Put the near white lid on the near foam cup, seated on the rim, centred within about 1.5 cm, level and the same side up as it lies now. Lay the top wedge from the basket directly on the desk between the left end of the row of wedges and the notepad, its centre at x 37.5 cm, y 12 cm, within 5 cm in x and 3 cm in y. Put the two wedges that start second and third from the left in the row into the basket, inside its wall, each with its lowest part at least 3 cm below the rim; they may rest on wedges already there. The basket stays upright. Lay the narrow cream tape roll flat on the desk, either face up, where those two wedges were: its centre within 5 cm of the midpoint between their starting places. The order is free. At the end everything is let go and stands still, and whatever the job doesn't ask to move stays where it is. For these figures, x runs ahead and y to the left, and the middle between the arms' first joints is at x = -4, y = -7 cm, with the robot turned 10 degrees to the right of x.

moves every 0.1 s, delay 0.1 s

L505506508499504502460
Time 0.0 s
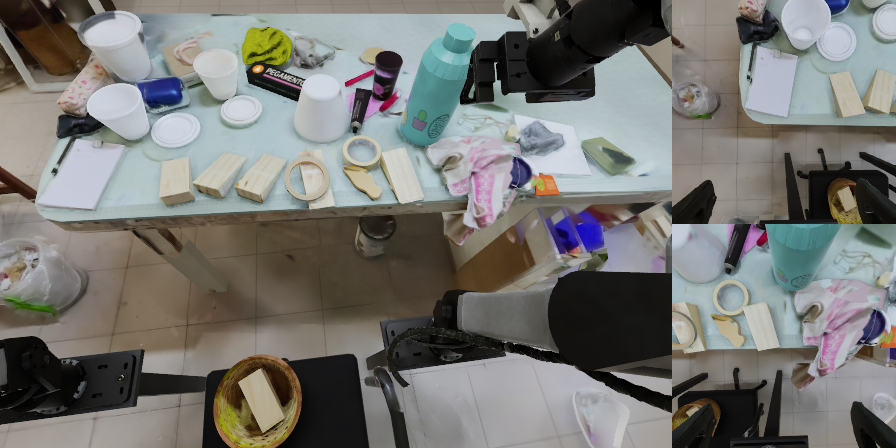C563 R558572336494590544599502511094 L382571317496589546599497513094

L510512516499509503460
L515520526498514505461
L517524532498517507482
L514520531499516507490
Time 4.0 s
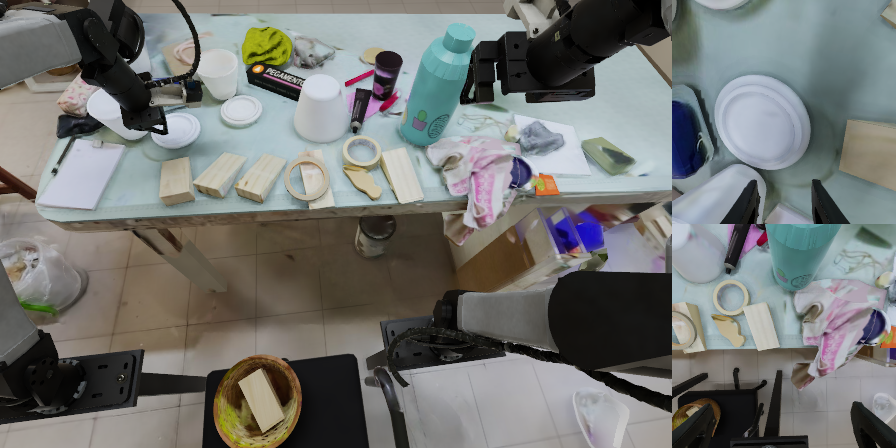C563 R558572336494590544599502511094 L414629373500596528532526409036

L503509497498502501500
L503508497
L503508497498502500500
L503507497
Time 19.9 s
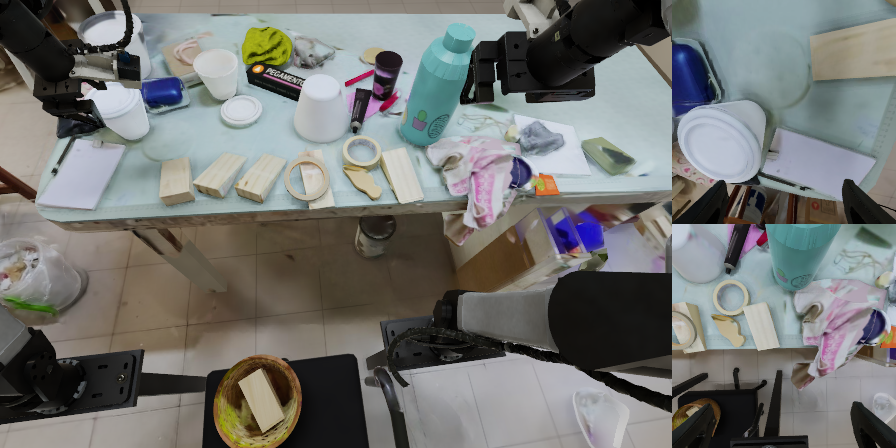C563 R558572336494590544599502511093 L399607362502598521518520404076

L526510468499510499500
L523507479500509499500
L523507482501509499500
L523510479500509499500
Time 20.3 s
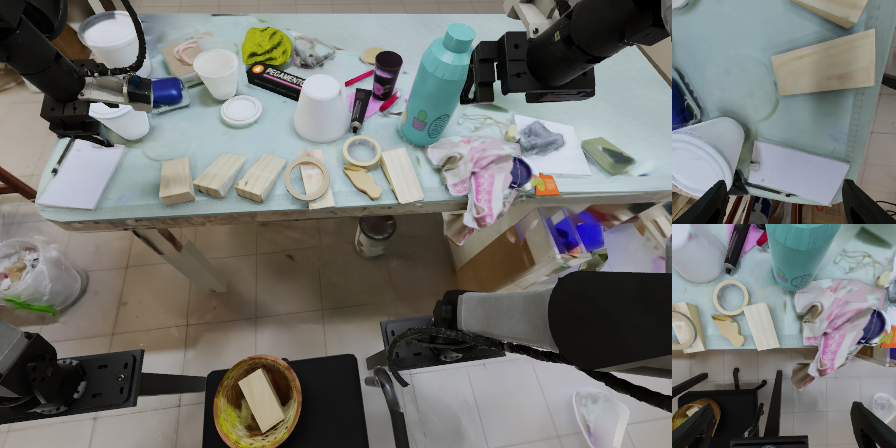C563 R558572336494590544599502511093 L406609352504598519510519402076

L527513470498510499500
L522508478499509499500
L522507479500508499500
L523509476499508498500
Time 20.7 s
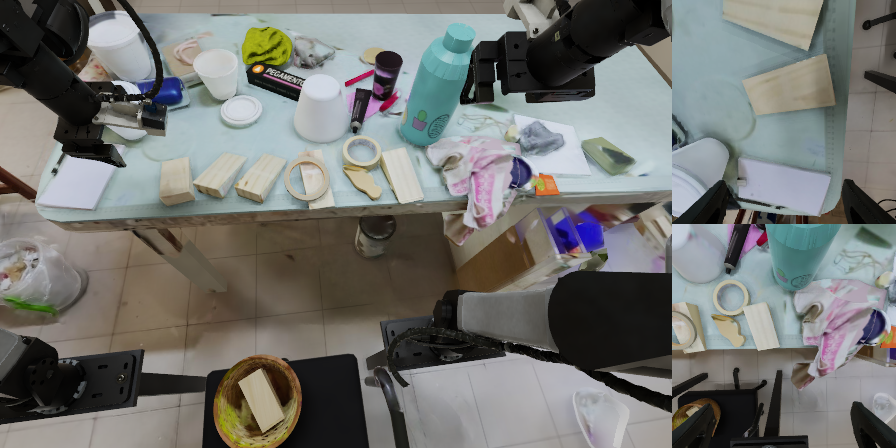C563 R558572336494590544599502511093 L413611343505598517502517402076

L527513469498509499500
L523510476498508499500
L522509477498507499500
L523511475498507498500
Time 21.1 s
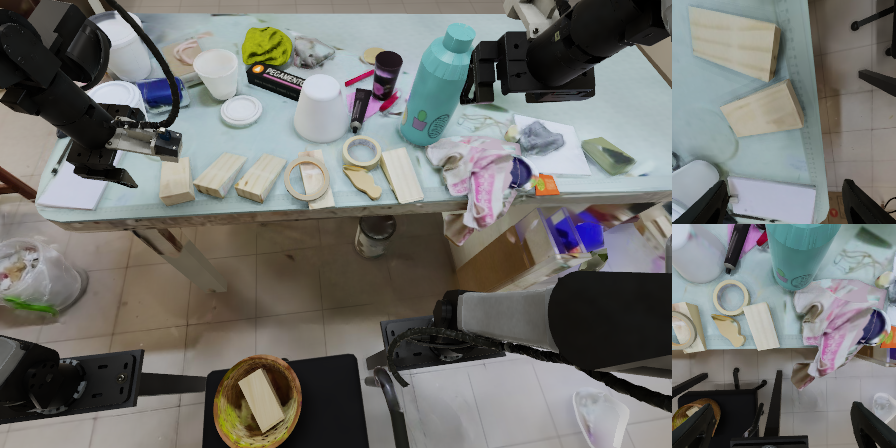C563 R558572336494590544599502511093 L421614334507599516492516402076

L525514468497507499500
L522510474498506499500
L522509476498506499500
L522511474498506499500
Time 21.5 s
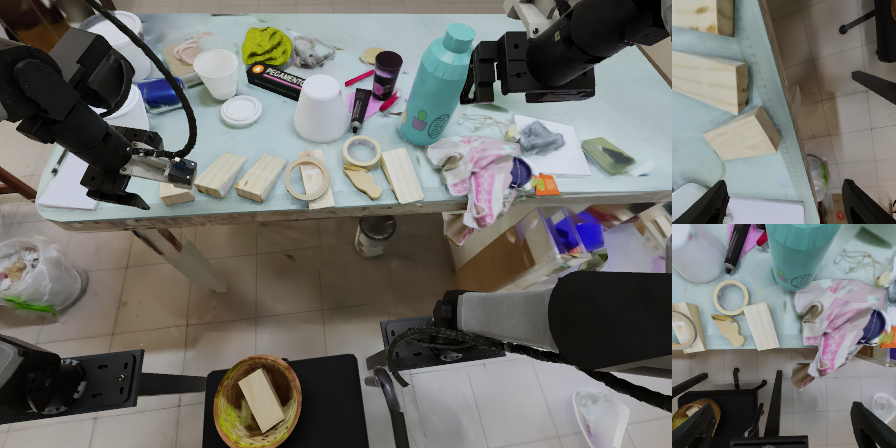C563 R558572336494590544599502511093 L428616325508599514484515402076

L525514467497507499500
L520512474497505499500
L519511475497505499500
L520513473497505499500
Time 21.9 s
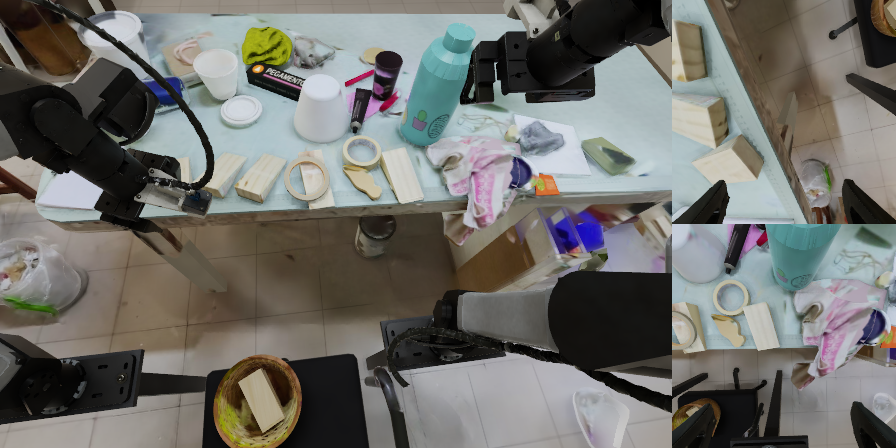C563 R558572336494590544599502511093 L435619316509599512476514404076

L523516466496507500500
L519513473496505500500
L518513474497505500500
L518516472497505500500
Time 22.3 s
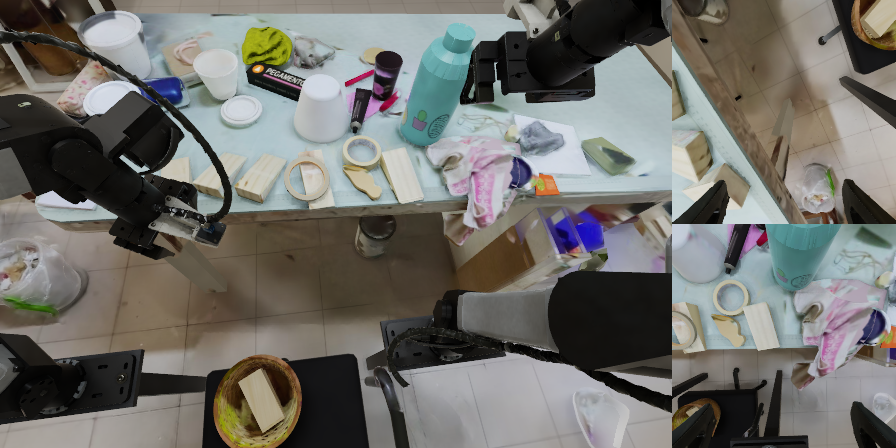C563 R558572336494590544599502511093 L442622307510599509469512406076

L521519465497507500500
L516515473497505500500
L515515475497504500500
L517517473497505499500
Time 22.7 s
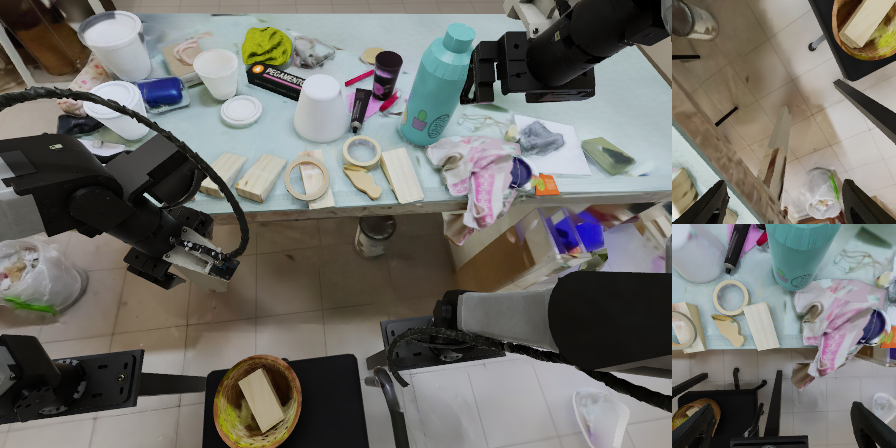C563 R558572336494590544599502511093 L448627297511599507461510409076

L519521466497507500500
L515517472497505500500
L514517474497504500500
L514519472497505499500
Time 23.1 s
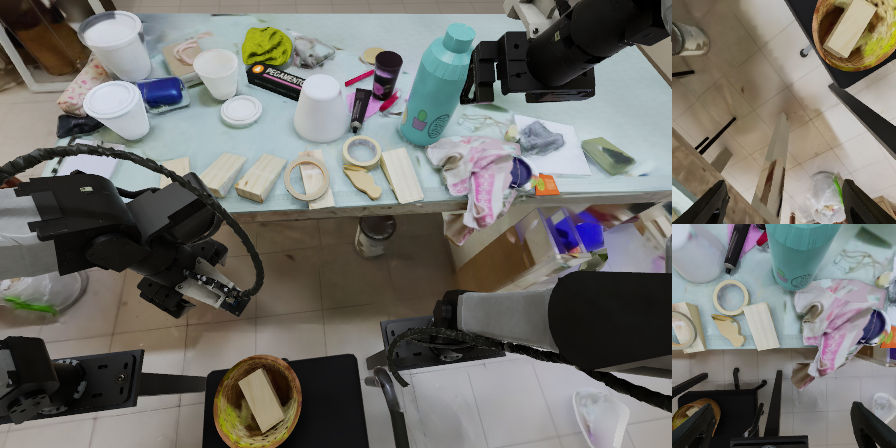C563 R558572336494590544599502511093 L453631288511599504453509412076

L516524465496507500500
L512520472496505500500
L512521474497504500500
L512526472496505501500
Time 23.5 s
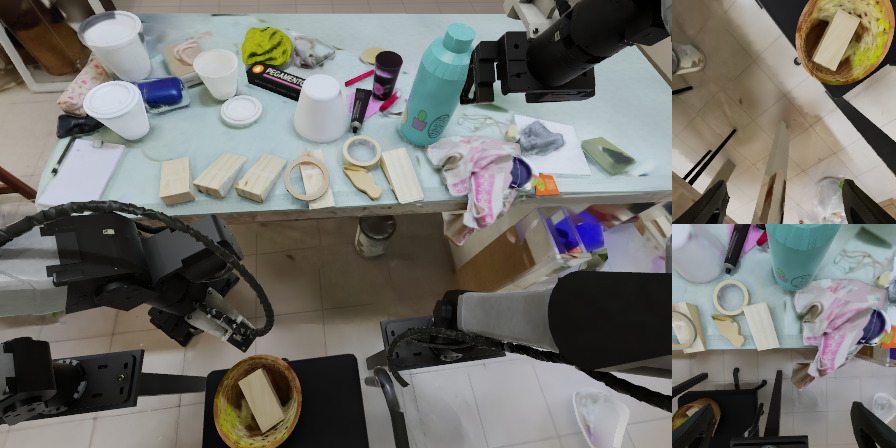C563 R558572336494590544599502511093 L458636278513599502447509416076

L511532465496507502500
L508527472496505502500
L508527473496504501500
L509528472496505501500
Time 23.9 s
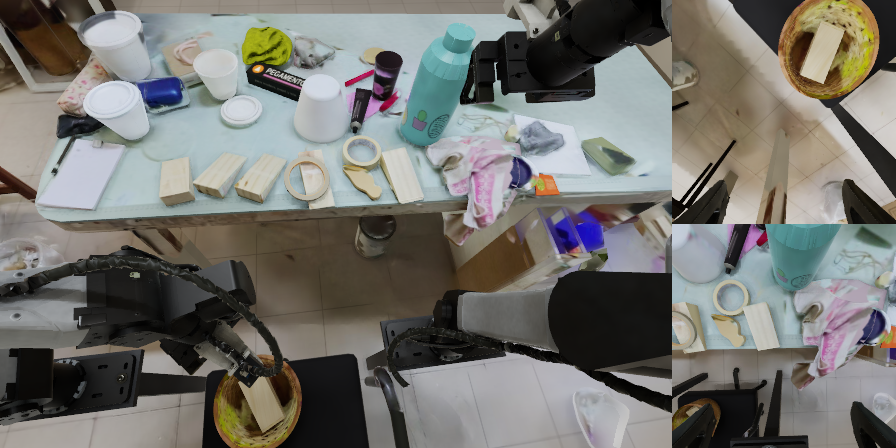C563 R558572336494590544599502511093 L461643269512599499440507420076

L508534466496507502500
L505529472496505502500
L504529474496505501500
L505531474497505500500
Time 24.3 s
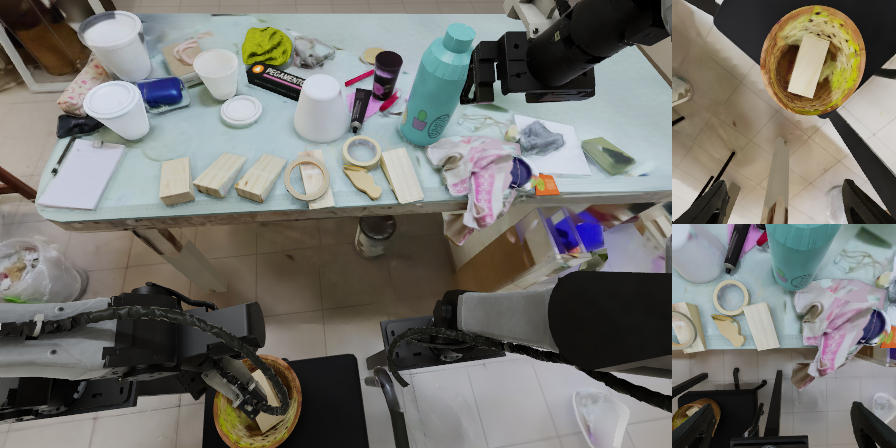C563 R558572336494590544599502511093 L463650260511599496434505425076

L504537468496507501500
L502531474497505502500
L503533479497505501500
L504537481497506500500
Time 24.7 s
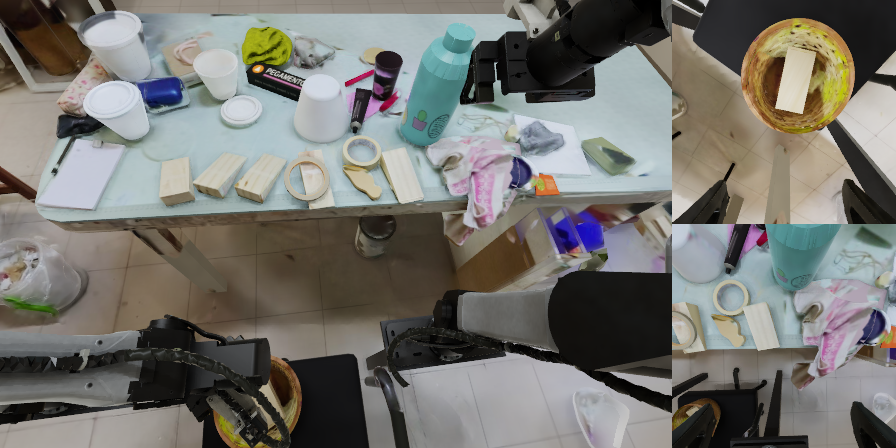C563 R558572336494590544599502511093 L464659251511599494428504430076

L501545478496508501500
L499537482496506501500
L501534487497506500500
L504532490497506499500
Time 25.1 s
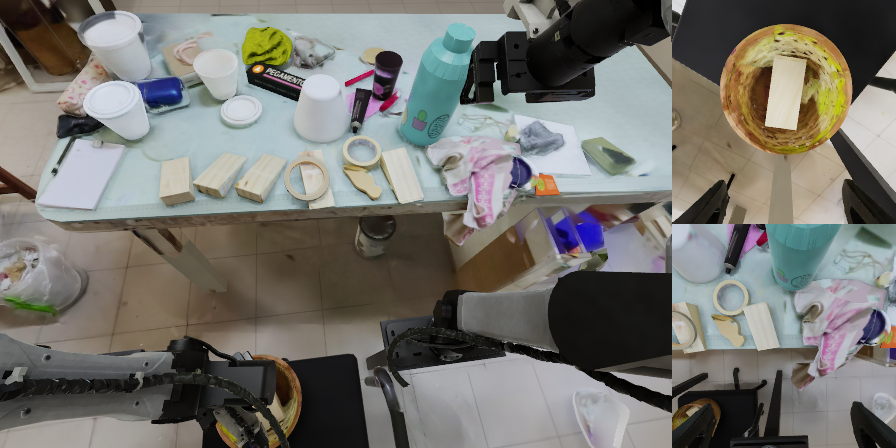C563 R558572336494590544599502511093 L464669247509599491424501435076

L501535491497507500500
L498532492497507501500
L499526493497507500500
L499522493498507500500
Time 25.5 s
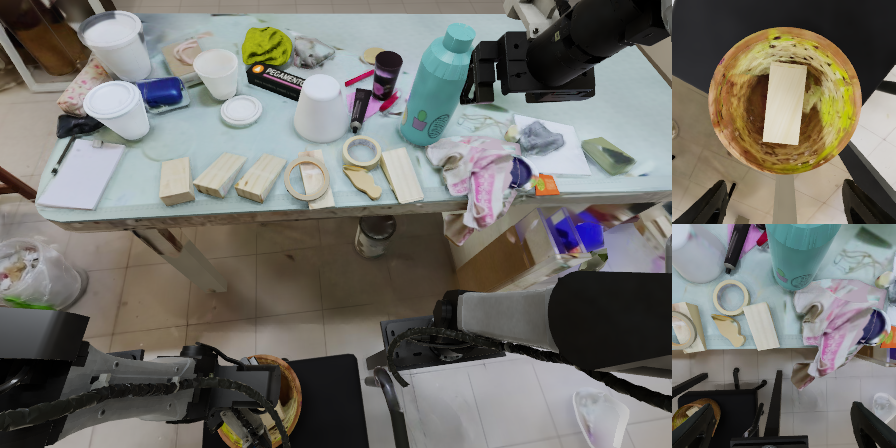C563 R558572336494590544599502511093 L465678245509599490422501437076

L498520494498506501500
L497518495498506501500
L497517496498505502500
L497517496498505502500
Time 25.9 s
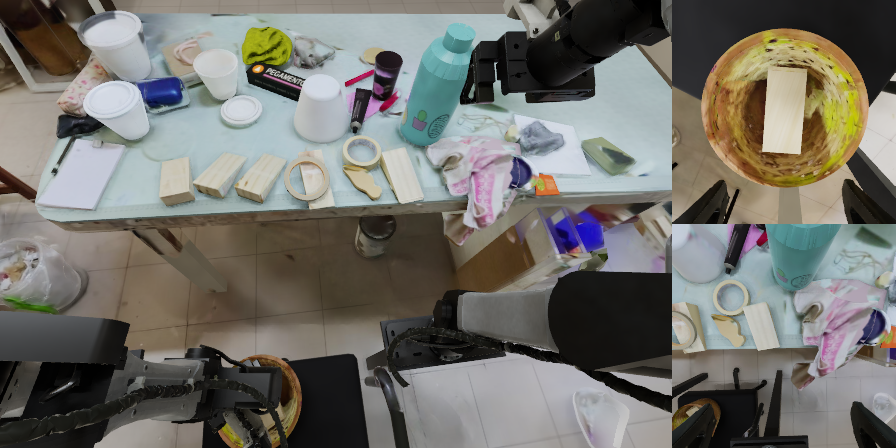C563 R558572336494590544599502511093 L466682244510599489420501440076

L497517496498504502500
L495516497498504502500
L495513497498504502500
L495510497498503502500
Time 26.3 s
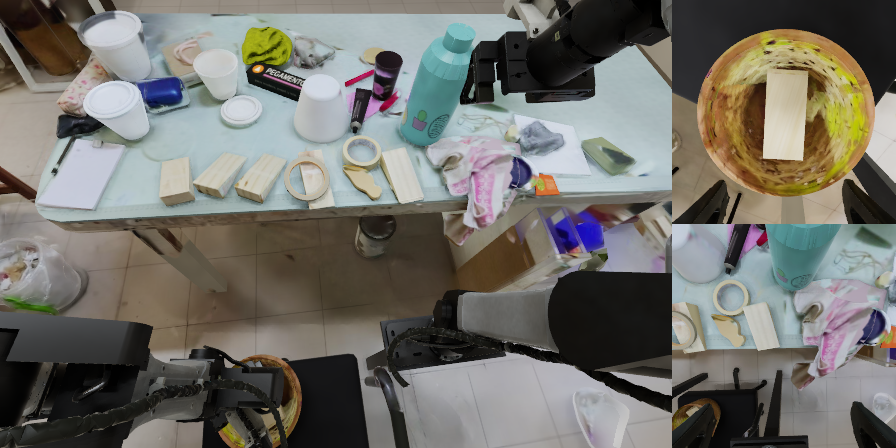C563 R558572336494590544599502511093 L466684244510599488419502442076

L494509497498503503500
L493509497498502503500
L493509498499502503500
L492509498499502504500
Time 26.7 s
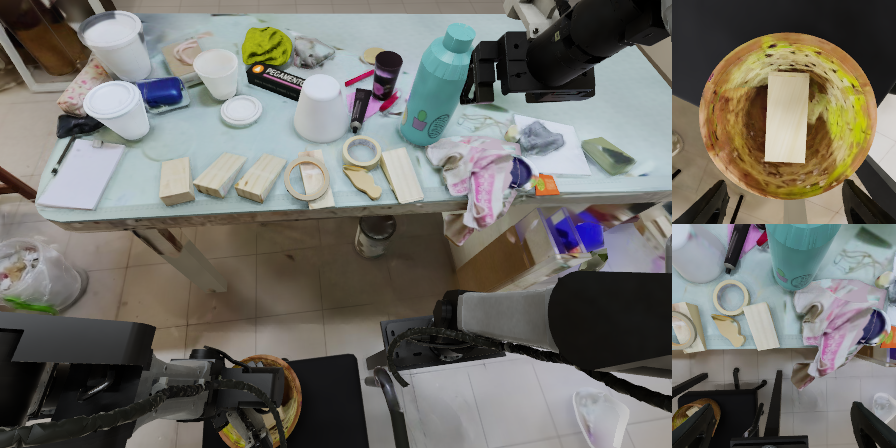C563 R558572336494590544599502511093 L467685244511599487418502443076

L492509498499502504500
L492509498499502504500
L491509498499502504500
L491509498499502504500
L491509498499502504500
L491509498499502504500
L491509498499502504500
L492508498499502504500
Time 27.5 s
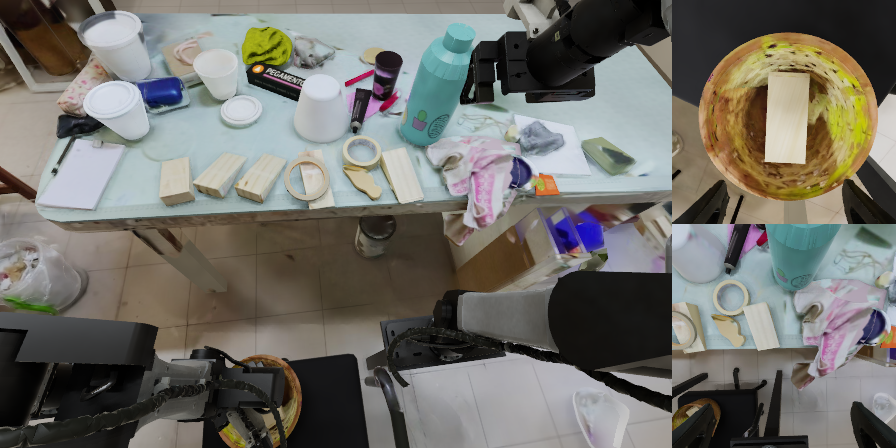C563 R558572336494590544599502511093 L466685244511599487418502443076

L495504498
L498501499
hold
hold
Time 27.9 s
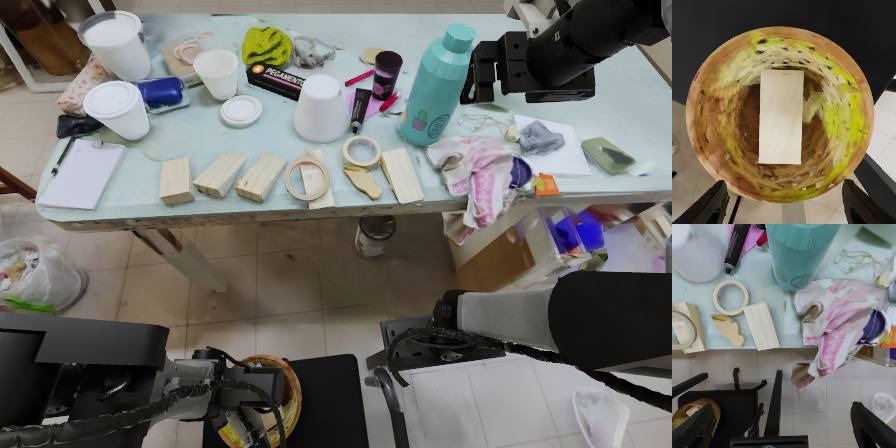C563 R558572336494590544599502511093 L465687244509599487417500444076

L500511500
L501522501499502500500
L501536503
L503541504500503499500
L506529504500502498500
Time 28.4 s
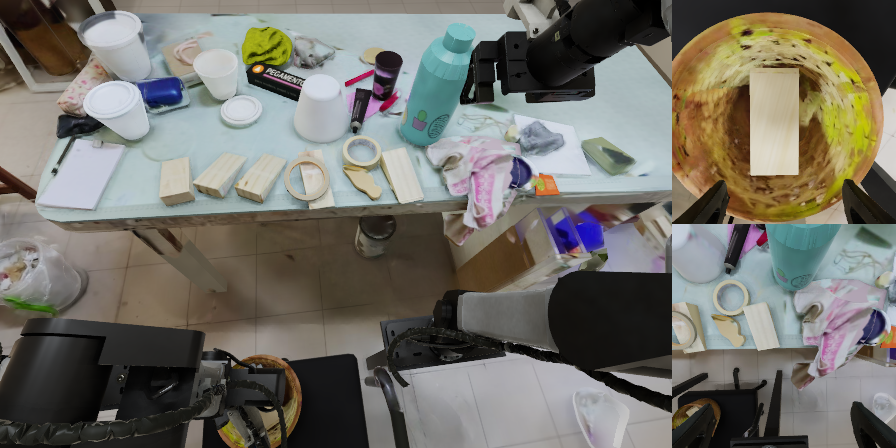C563 R558572336494590544599502511093 L464695243505599486416497446076

L509525504500501496500
L509524503500500496500
L506520503
L501520503
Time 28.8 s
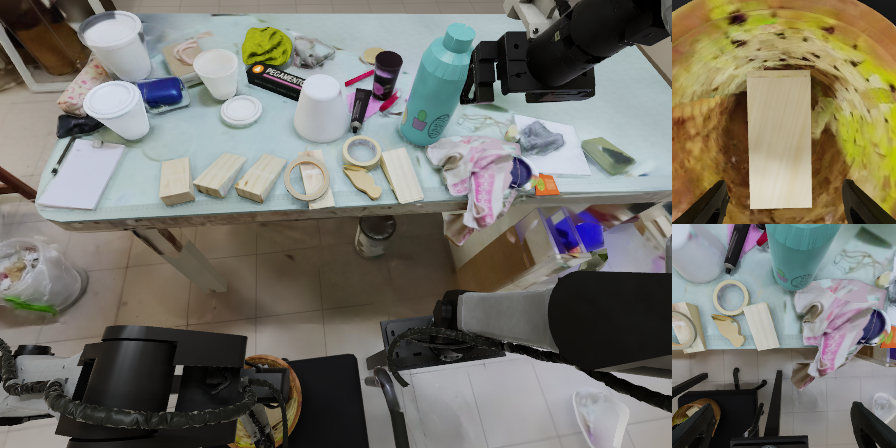C563 R558572336494590544599502511093 L466704244507599486415499447076

L501517502
L502518502
L500515503
L499512503
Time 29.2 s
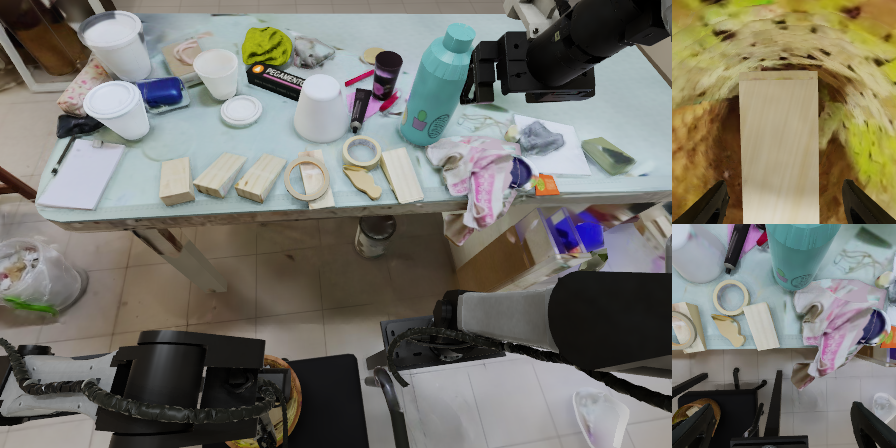C563 R558572336494590544599502511093 L466710244507599486415499448076

L499511503
L499511502
L498510502
L497510502
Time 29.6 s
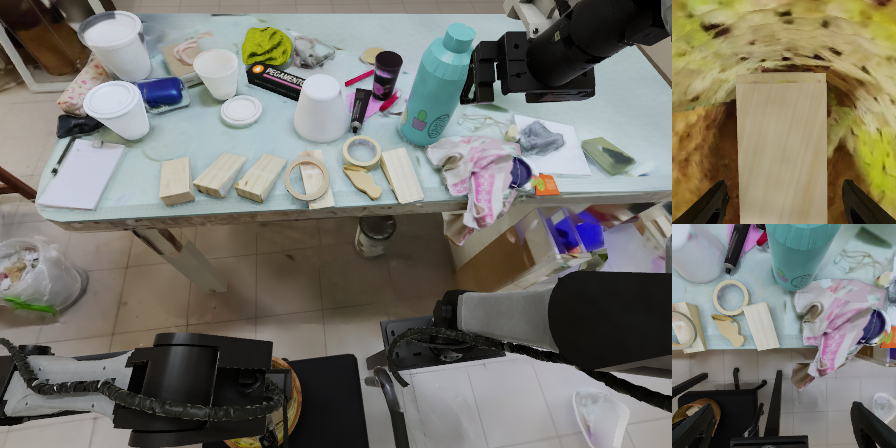C563 R558572336494590544599502511093 L466713244508599486415499448076

L496510502
L496507502
L496504502
L497502502
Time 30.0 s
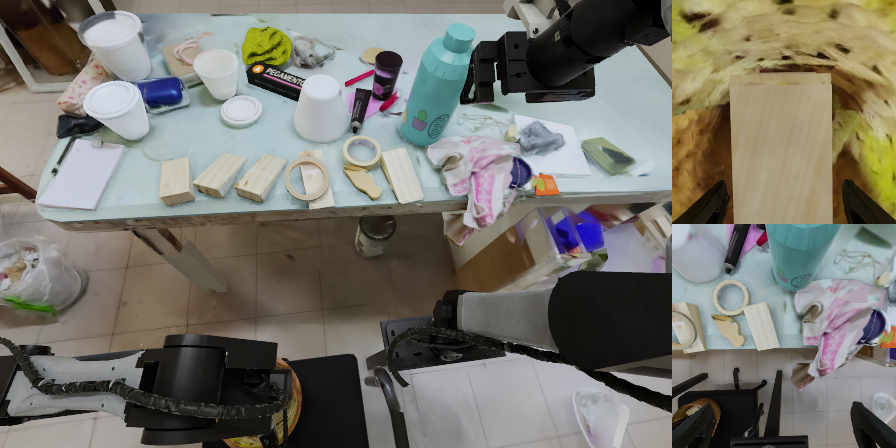C563 R558572336494590544599502511093 L466716244508599486415499448076

L497502502
L497502502
L496502503
L495502502
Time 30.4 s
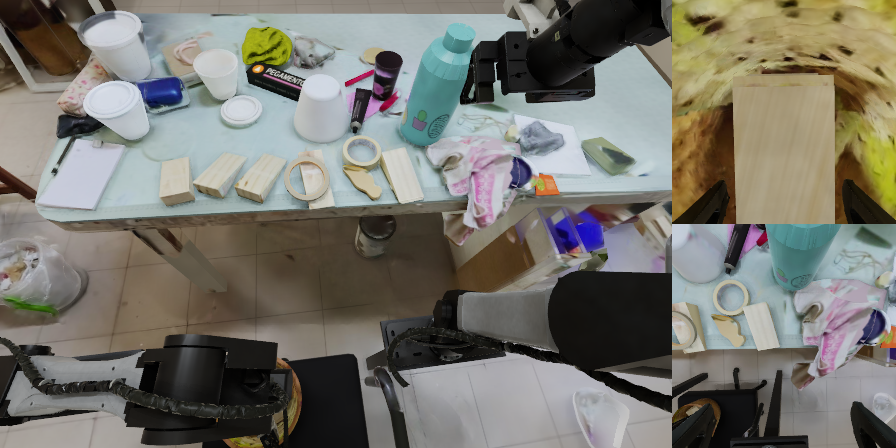C563 R558572336494590544599502511093 L467716244508599486415500448076

L495502502
L495502502
L495502502
L495502502
L495502502
L496501502
L497500501
hold
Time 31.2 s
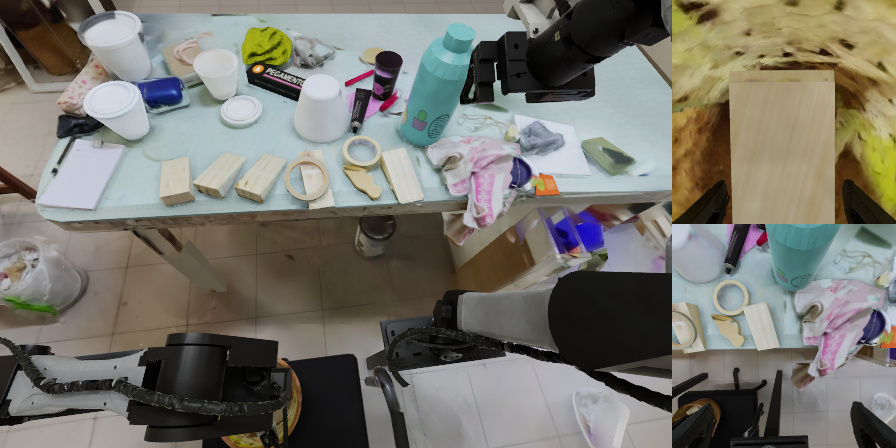C563 R558572336494590544599502511093 L466716244508599486415499447076

hold
hold
L500500500500500500466
L500500500500500500466
L500500500500500500481
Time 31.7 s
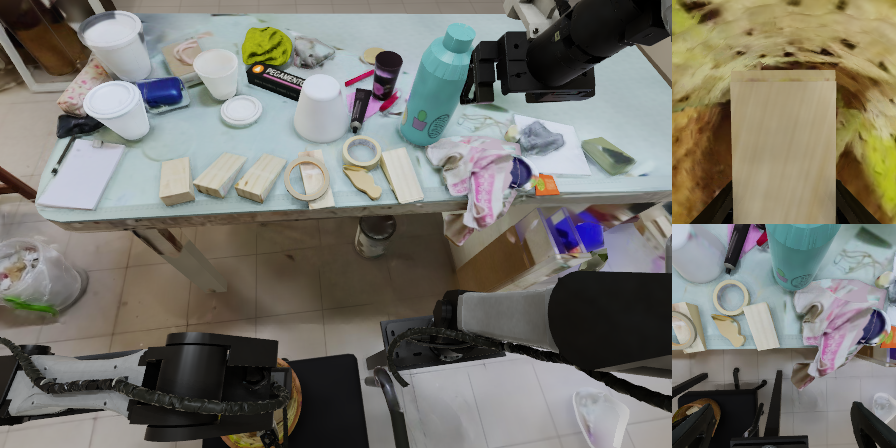C563 R558572336494590544599502511093 L466716244508599486415500447057

L499500500500500500486
L499500500500500500486
L500500500500500500486
L505489500
L509479499
L510458499
L513439500
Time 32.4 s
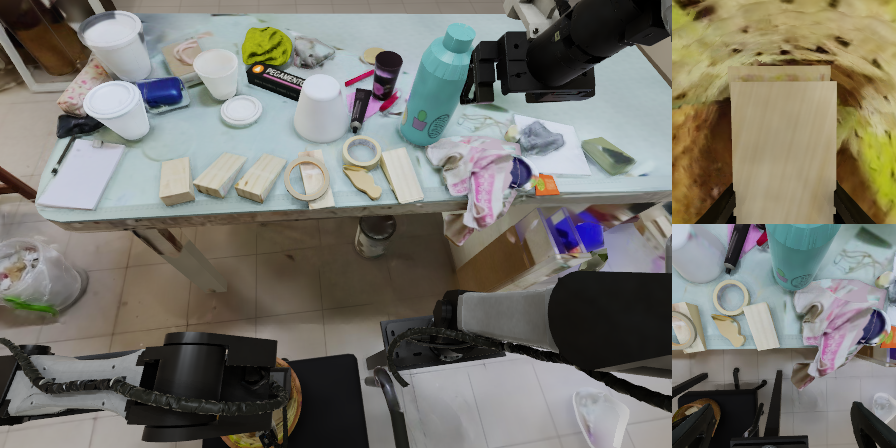C563 R558572336494590544599502511093 L466714244507599486415498447057

L511429500500493498490
L505431501500486499490
L497437504500479501490
L491440508500474503490
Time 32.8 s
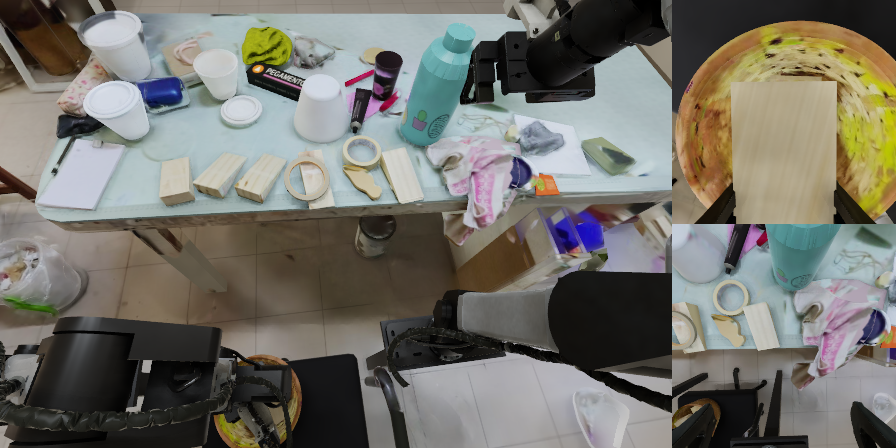C563 R558572336494590544599502511093 L469693244512598486419502442057

L490442514500472504490
L491443520501470503490
L490446527501469504490
L488448531502470504490
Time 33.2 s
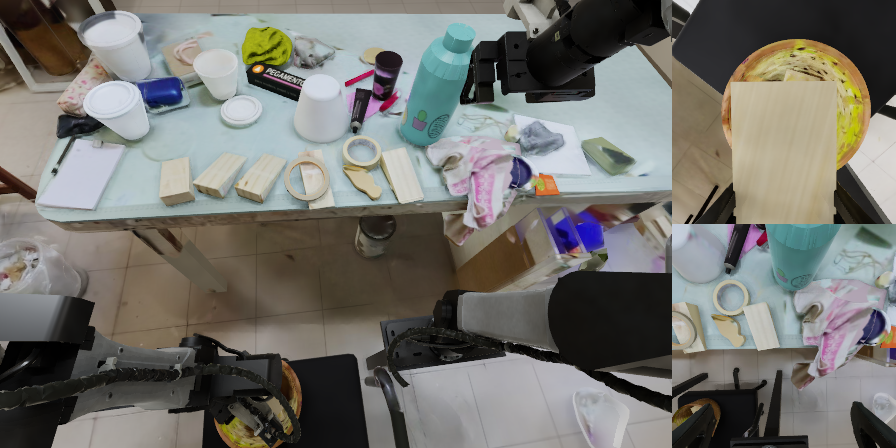C563 R558572336494590544599502511093 L468673249516598488439500420057

L486450536502470505490
L484452538502471505490
L485452540502471504490
L487452541502472503490
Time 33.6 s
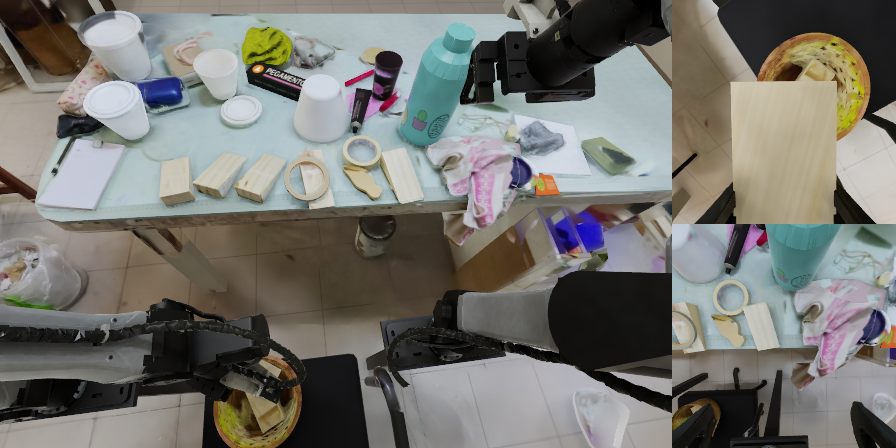C563 R558572336494590544599502511093 L464658260517598492466498406057

L485453541502472503490
L483455541502473503490
L479457541502473503490
L477458541502473503490
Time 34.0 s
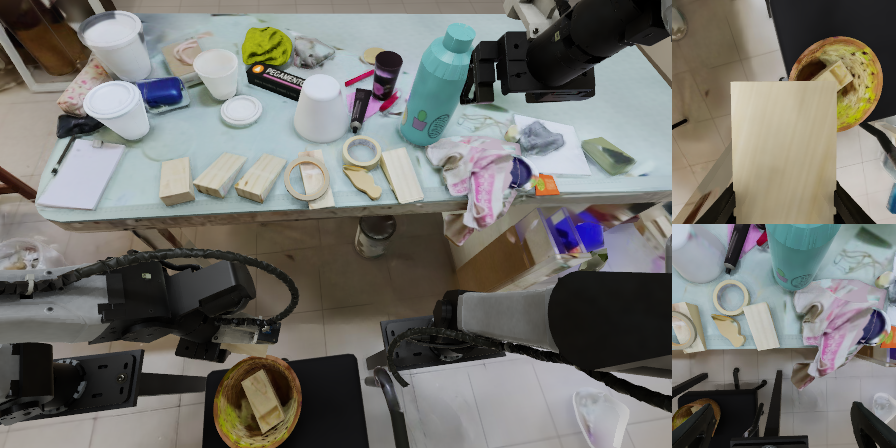C563 R558572336494590544599502511093 L460646273517598497495498400057

L475460541502473502490
L474460541502474502490
L474464538502475501490
L475466535503477501490
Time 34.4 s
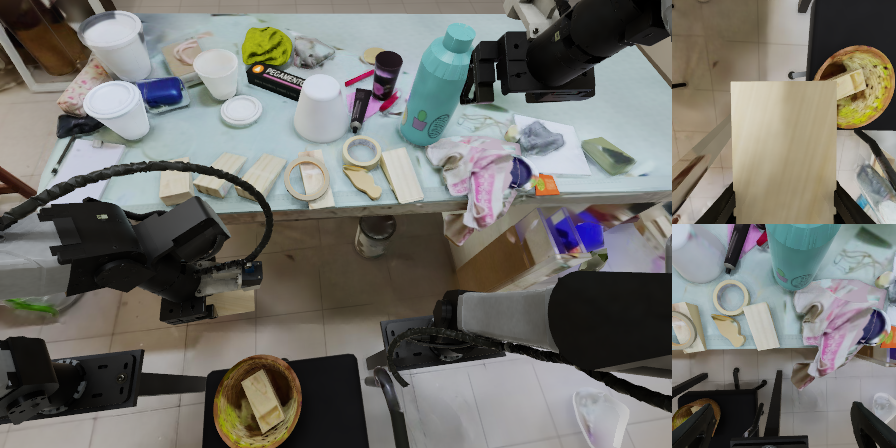C563 R558572336494590544599502511093 L452636287516599500524496403057

L479472527503482501490
L479473528503483501490
L477472530504482501490
L479473530504483500490
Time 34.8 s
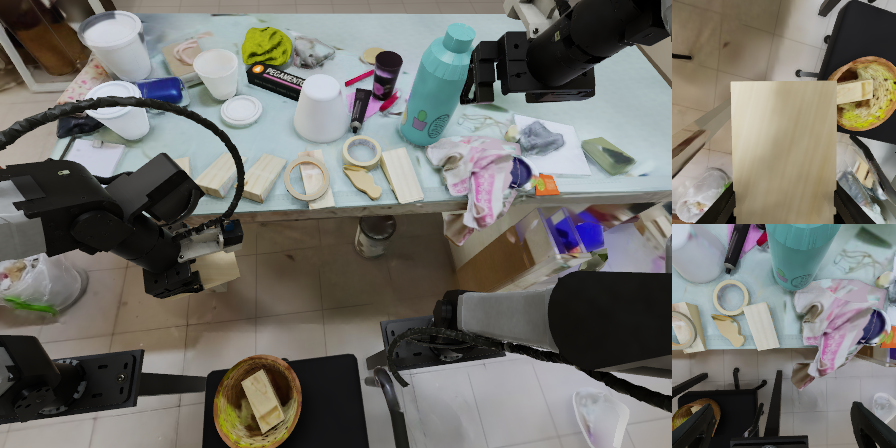C563 R558572336494590544599502511093 L445631295515599502543496410057

L477474530505482501490
L475475531504482501490
L476477529504483501490
L474478531504482501490
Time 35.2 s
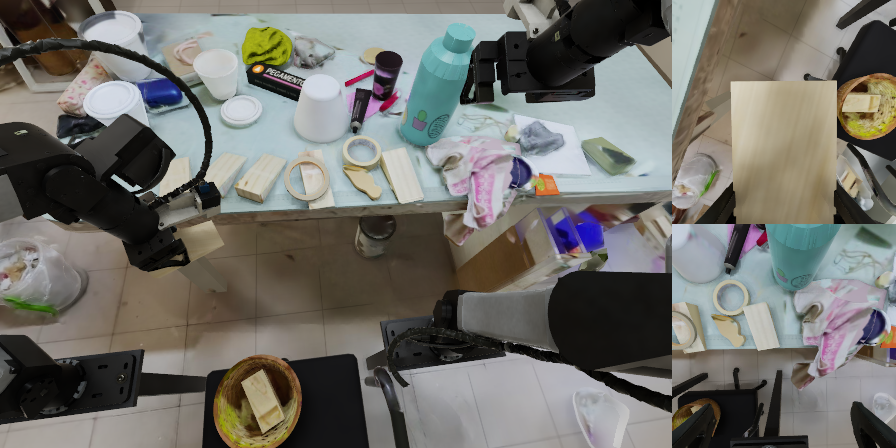C563 R558572336494590544599502511093 L437625304515599507560497420057

L472480530503482502490
L473482529502483502490
L472482530503483502490
L471482530503482502490
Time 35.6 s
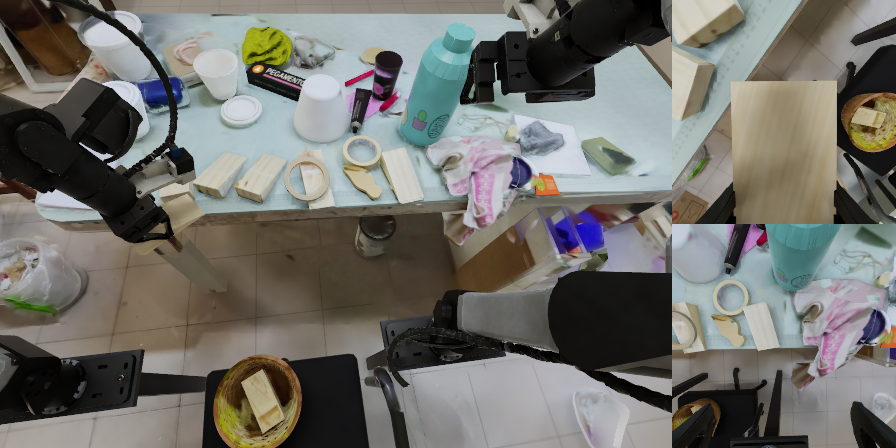C563 R558572336494590544599502511093 L430622312513599509572496431057

L471483529503483502490
L470483530503482503490
L469483531502481503490
L470483529502482503490
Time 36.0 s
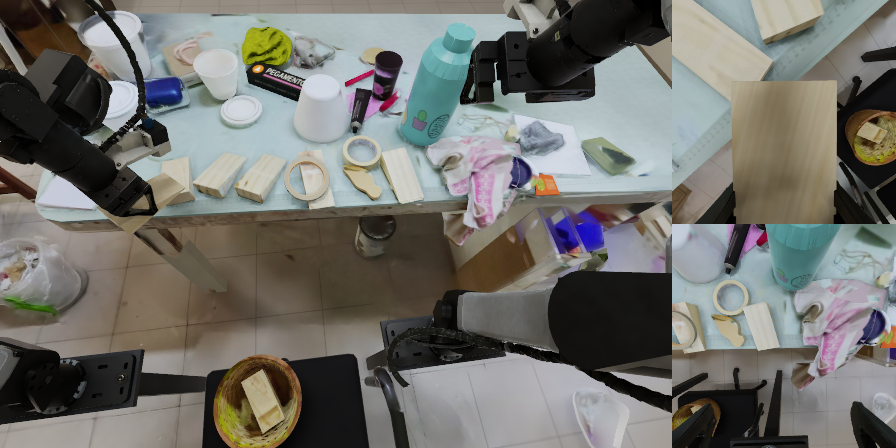C563 R558572336494590544599502511093 L420619322511599511585496447057

L468486530502480503490
L467489529502479503490
L474491523502483503490
L476496523503481503490
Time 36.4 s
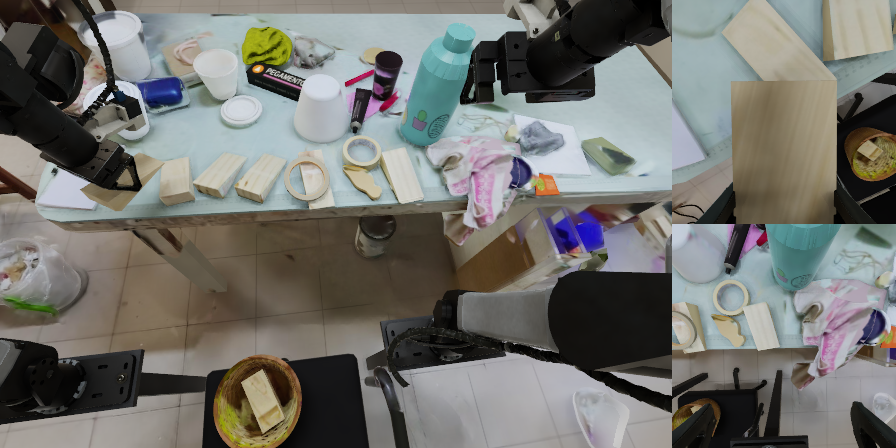C563 R558572336494590544599502511093 L410618330508599512594496465057

L475500523503478503490
L475509525503474503490
L476517527504471503490
L482525523505472504490
